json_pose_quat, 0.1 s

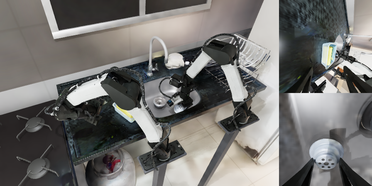R 288 -94 -107, -2 0 -100, 100 -1 -2, 60. L 286 405 110, 43 -64 -64, 34 -54 77, 75. Camera -346 503 794, 66 -31 -69, -42 -91 0
{"right": {"position": [0.288, -0.094, -0.107], "rotation": [0.007, -0.710, -0.704, 0.004], "gripper": 0.060}, "left": {"position": [0.286, 0.405, 0.110], "rotation": [0.404, 0.869, 0.254, 0.129], "gripper": 0.075}}

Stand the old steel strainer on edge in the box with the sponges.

{"right": {"position": [0.293, -0.066, -0.072], "rotation": [0.041, -0.728, -0.681, -0.072], "gripper": 0.049}, "left": {"position": [0.286, 0.404, 0.110], "rotation": [0.404, 0.869, 0.253, 0.129], "gripper": 0.076}}
